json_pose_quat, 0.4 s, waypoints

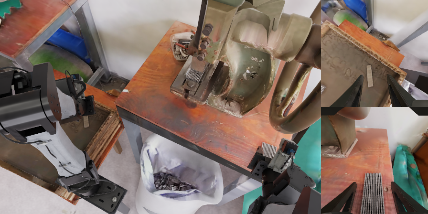R 332 -237 31, 89 7 -45, 9 -100 2, 76. L 240 431 -42, 48 34 -81, 57 -82 0, 53. Camera -19 -27 726, 43 22 -87, 45 -89 0
{"right": {"position": [0.332, -0.237, 0.031], "rotation": [0.015, -0.849, -0.041, -0.526], "gripper": 0.076}, "left": {"position": [0.240, 0.431, -0.042], "rotation": [0.095, -0.907, -0.285, -0.294], "gripper": 0.053}}

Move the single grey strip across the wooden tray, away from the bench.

{"right": {"rotation": [0.017, -0.849, -0.038, -0.527]}, "left": {"position": [0.231, 0.449, -0.076], "rotation": [0.111, -0.895, -0.322, -0.288], "gripper": 0.052}}
